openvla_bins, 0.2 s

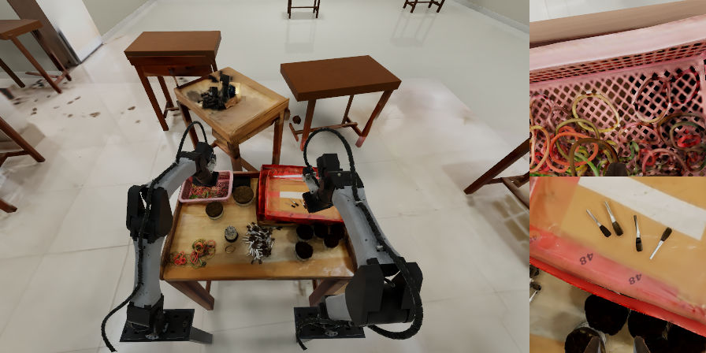R 164 100 742, -12 35 93, 95 -24 21, 22. L -240 38 957, 5 39 92, 99 11 -10, 2. Camera 816, 0 -65 -76

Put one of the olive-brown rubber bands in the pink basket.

128 128 128 128 128 128 60 128 128 128 129 128 128 0
